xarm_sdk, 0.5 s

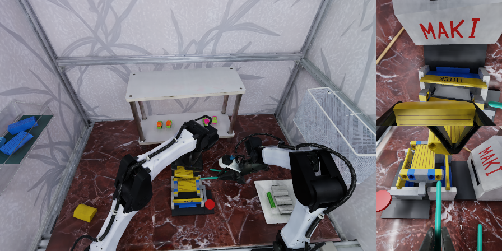R 295 -138 84, 0 84 -54, 100 0 0, 7. L 317 16 127, 13 22 -97, -2 -97 -23, 76. Camera -116 22 828, 70 -4 -72, -6 -100 0
right.set_servo_cartesian([295.1, -138.1, 83.9, -179.6, -57.0, 89.6])
right.set_gripper_position(65)
left.set_servo_cartesian([317.0, 16.0, 127.1, -166.8, -7.1, -3.1])
left.set_gripper_position(722)

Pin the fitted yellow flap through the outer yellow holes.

right.set_servo_cartesian([295.2, -138.0, 84.1, -179.7, -57.1, 89.7])
right.set_gripper_position(0)
left.set_servo_cartesian([327.1, 13.1, 127.7, -166.5, -9.9, -1.8])
left.set_gripper_position(619)
